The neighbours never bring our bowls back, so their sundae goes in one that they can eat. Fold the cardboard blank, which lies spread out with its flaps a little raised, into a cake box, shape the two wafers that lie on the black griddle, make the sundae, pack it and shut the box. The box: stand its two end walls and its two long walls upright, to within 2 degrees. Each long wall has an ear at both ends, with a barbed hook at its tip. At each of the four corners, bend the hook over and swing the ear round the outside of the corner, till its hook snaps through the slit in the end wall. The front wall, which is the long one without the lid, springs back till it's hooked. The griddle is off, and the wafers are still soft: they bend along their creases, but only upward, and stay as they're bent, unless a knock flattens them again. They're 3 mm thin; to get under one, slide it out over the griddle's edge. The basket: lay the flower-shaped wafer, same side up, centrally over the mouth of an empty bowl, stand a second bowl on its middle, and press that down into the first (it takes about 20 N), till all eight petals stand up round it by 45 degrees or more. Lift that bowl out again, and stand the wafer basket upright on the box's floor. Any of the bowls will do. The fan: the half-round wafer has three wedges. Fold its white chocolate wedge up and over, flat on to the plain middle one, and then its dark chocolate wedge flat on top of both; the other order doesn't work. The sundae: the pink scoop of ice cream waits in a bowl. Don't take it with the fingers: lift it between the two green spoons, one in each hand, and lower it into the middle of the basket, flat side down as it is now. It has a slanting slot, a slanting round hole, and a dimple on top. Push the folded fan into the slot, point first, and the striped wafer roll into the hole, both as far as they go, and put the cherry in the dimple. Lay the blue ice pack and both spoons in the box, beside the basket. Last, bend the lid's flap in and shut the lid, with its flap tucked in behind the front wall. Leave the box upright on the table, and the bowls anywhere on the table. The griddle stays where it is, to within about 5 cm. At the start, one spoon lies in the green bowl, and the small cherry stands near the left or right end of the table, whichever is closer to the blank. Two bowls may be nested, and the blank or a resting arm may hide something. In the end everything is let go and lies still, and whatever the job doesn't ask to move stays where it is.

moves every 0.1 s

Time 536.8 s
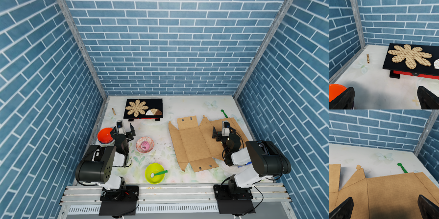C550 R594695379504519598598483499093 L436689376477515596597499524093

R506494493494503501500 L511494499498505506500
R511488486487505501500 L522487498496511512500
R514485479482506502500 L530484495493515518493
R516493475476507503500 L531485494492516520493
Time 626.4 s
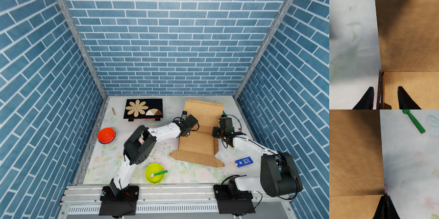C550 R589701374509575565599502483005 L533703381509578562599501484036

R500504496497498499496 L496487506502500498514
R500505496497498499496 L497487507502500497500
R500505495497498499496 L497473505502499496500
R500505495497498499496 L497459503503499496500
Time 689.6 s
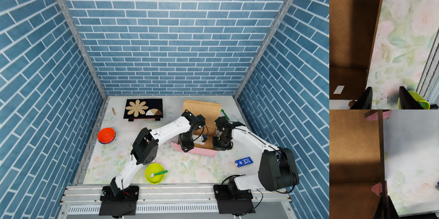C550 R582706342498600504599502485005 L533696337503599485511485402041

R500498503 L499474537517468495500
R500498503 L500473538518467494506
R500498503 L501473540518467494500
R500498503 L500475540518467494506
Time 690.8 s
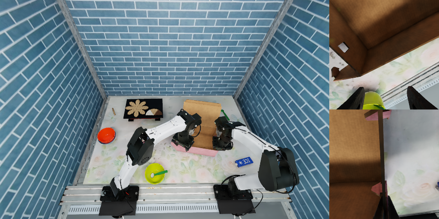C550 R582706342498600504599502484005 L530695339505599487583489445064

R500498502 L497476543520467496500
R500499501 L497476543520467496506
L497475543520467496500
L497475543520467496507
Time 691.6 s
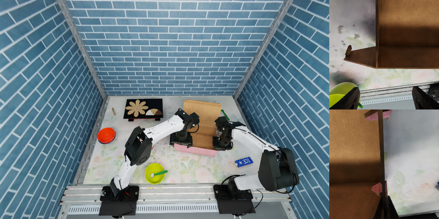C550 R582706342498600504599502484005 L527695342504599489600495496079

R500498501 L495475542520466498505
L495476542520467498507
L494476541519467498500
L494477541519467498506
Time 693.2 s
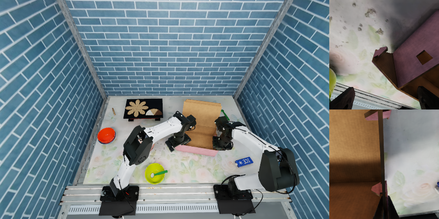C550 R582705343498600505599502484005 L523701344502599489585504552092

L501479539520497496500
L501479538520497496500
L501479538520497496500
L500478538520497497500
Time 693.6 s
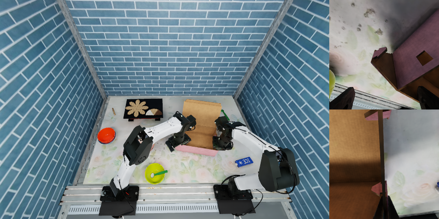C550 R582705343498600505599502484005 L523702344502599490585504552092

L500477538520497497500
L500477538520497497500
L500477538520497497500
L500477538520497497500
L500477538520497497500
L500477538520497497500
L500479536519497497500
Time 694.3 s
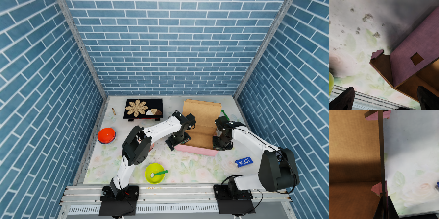C550 R582705343498600505599502484005 L523699347505600495585499553092

L500484531516497498500
L499491523512498501500
L498497517509499503500
L498498515508499503500
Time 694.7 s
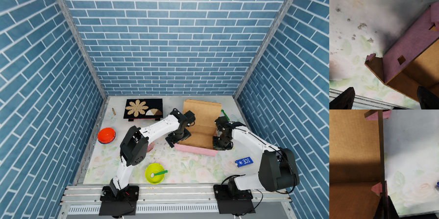C550 R582705343498600505599502484005 L524696350508600500584493554092

L497500514508499503500
L497500513507499503500
L497500513507499503500
L497500513507499504500
L496500513507499504500
L497500513507499504500
L496500512507499504500
L496500512507499504500
L496500512507499504500
L496500512507499504500
L496500512507499504500
L497500511506499503500
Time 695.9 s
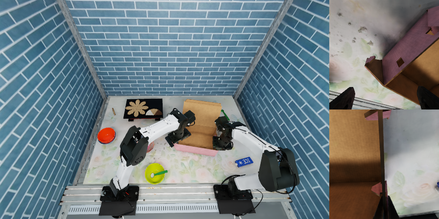C550 R582705343498600505599502484005 L523696351507600503584493554092

L499500509505499502500
L500501506503499501500
L500501504
L500501503
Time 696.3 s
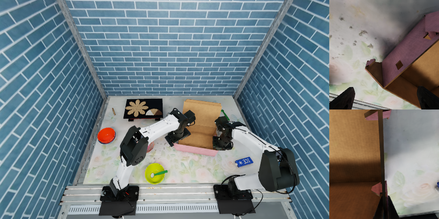C550 R582705343498600505599502484005 L522696352505600506584492554092

L500501503
L500501503
L500501503
L500501503
L500501503
L500501502
L500502502
L500502501
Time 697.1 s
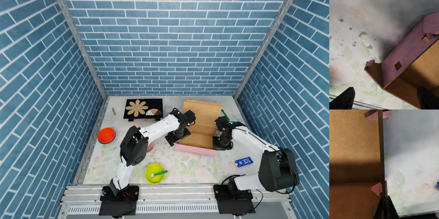C550 R582705343498600505599502484005 L523696353505600507584492554092

hold
hold
hold
hold
L500502500
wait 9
L498515500499500502500
L496529499498500503500
L495539499498500503500
L494544499497499503500
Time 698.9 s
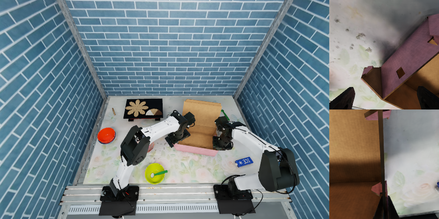C550 R582705343498600505599502484005 L522702353504600506584493555092

L496531501
L499517502
L503504512501500499500
L505500520500501499500
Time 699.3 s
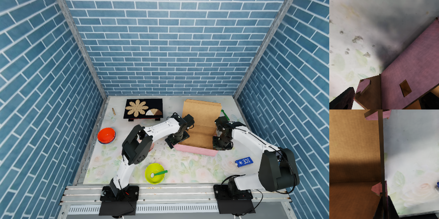C550 R582705343498600505599502484005 L522706354504600507583493555092

L510500524499504501495
L513502523497508503495
L512505507496516505491
L512506496496524505494
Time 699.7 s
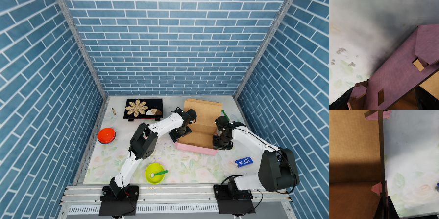C550 R582705344499600506598502482005 L528706364504600506586494550084

L509505486496528505491
R499500498 L511503485497531503494
L512504484497532503492
L513503485497533502495
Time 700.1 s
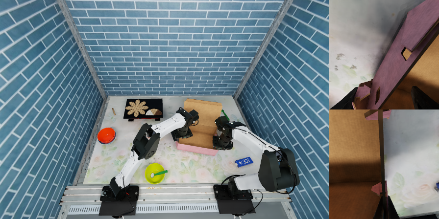C550 R582705343499600506599502483005 L530706361501600504596498527074

L503502492498516501500
L495500497499502500500
L491500499499494499500
L490499497500488499500
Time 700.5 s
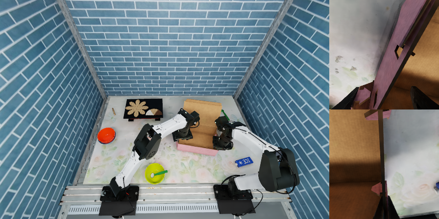C550 R582705343499600506599502484005 L530709360499600502598500521073

L488494498501484499500
L491489499501486498500
L494484497502489498493
L496484494502492498493
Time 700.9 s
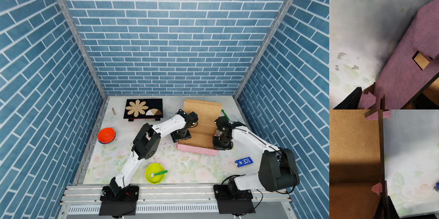C550 R582705343499600505599502484005 L527709360498600502594501533068

L495486491501493499500
L495487488501494499500
L496488489501495499500
L496488491501497499500
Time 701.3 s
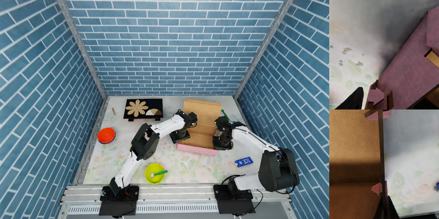C550 R582705343499600505599502484005 L526709359498600502592501540067

L498488494
L499489494
L499489494
L499489494
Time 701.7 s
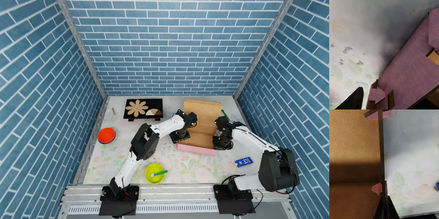C550 R582705343499600506599502484005 L526709359498600502591501541067

L499489494
L499489494
L499489494
L499489494
L499489494
L500489495
L500493497
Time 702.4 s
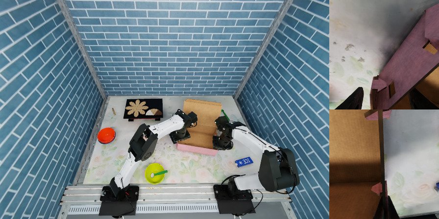C550 R582705343499600506599502484005 L526706358499600503592500540067

L499499498
L498502499
L498503499
L498503499
L498503499
L498503499
L498503499
L498503499
L498503499
L498503499
L498503499
L499502499
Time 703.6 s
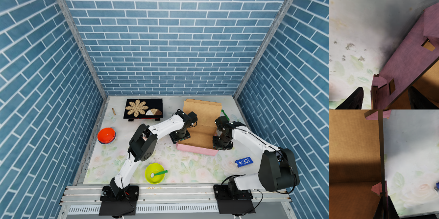C550 R582705343499600506599502484005 L526705357500600503592499540067

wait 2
L502504500499508501500
L505506500499516502500
L502504498499523501482
L499503497500526501482
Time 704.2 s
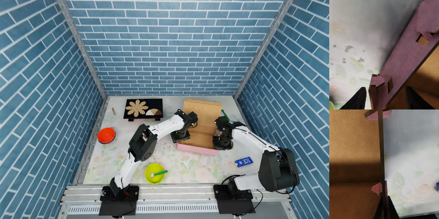C550 R582705343499600506599502484005 L526705357499600503596500529054

L495504499499528500479
L493503501499528500488
L496497504500529497483
L499494505501529496489
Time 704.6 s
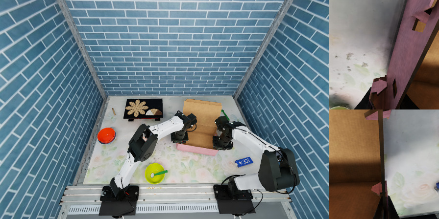C550 R582705343499600506599502484005 L524707355497600502600503503030

L503494504501524496485
L508495503501519497491
L509497501501514498495
L508497502501509498481
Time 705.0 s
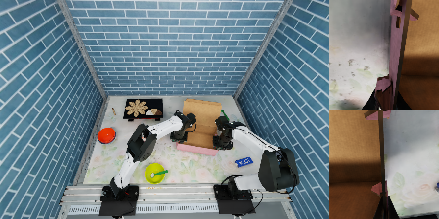C550 R582705343498600506599503483005 L524707355499600502599501486013

L507497504501506498481
L503498504500503499494
L503498503
L503498503
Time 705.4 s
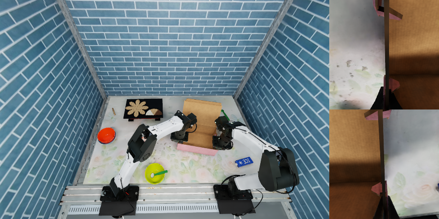C550 R582705344498600506599503484005 L525706355500600503599501483005

L503499503
L503499503
L503498503
L503498503
L503499503
L503498503
L503498503
L503498503
L503498503
L503499503
L503499503
L504500503
L504500503
L504500502
L504500503
L504501503
L504501502
L504501502
L504501502
L504501502
L504501503
L504501503
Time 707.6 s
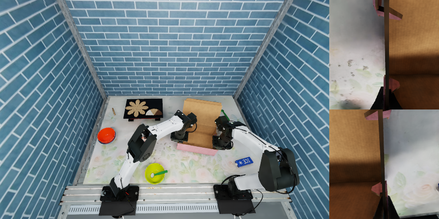C550 R582705344497600506599503484005 L525706355499600503599501483005

L503501502
R502501499 L503501502
R502501499 L503502502
L503502502
R501498500500500498526 L504501503500502499526
R502495501501500497526 L504500503500502498526
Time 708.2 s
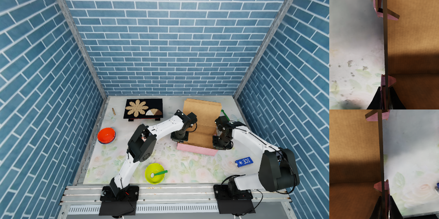C550 R582705344499600506599502483020 L526705355500600504598500482020

R501495501501500498519 L503501503500502499519
R498496502 L500504501
R495485503502500502500 L500494501
R494475503503500503500 L500484501
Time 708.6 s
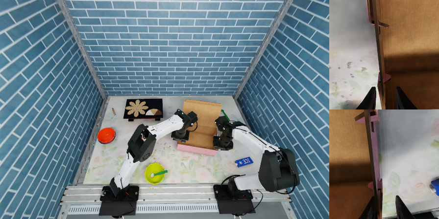C550 R584704343503600506599498483030 L527702356502600505598499480030

R494464503503500503500 L499476500
R494458501503500503500 L496475496497498502500
R502473501505495506496 L500480490503503501500
R510489502508490508500 L505484485509507500500
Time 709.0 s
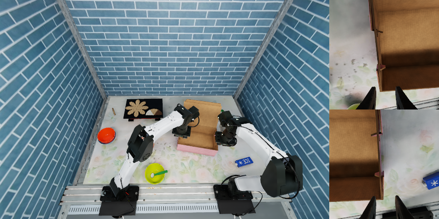C550 R584694345502599511599500484028 L528693357505600507598497479030

R515498505511484510493 L510487482515511498493
R513500510514480511495 L518481483521514494493
R508498518518476511493 L523479488526514490492
R506496523521474511495 L524481494527512488500
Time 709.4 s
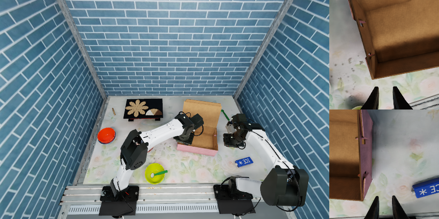C550 R593694345496598520600506493020 L531690349508598519594499465022

R504496525521473512493 L525487497528511488493
R503497527522472512495 L528489499527510487495
R500499529522472512494 L530491499527509486493
R498501530522471512500 L531490499528508484495
